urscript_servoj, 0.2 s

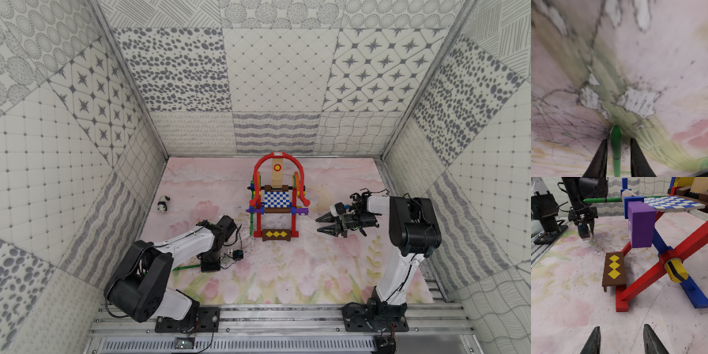R joints -3 113 61 -57 -76 -108, 296 -159 89, -1 97 -23, 100 0 -4, 38. L joints -27 83 39 -53 -14 54, 175 264 17, -1 26 -97, -99 -14 -3, 21. Camera -118 57 881, 64 -1 -77, 0 -100 0
servoj([-0.0608, 1.9694, 1.0657, -0.9944, -1.3292, -1.8832]) # right
rq_move(149) # right
servoj([-0.4680, 1.4484, 0.6794, -0.9281, -0.2468, 0.9344]) # left
rq_move(197) # left

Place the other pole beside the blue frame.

servoj([-0.0595, 1.9669, 1.0669, -0.9975, -1.3285, -1.8863]) # right
rq_move(146) # right
servoj([-0.4676, 1.4556, 0.6817, -0.9250, -0.2517, 0.9313]) # left
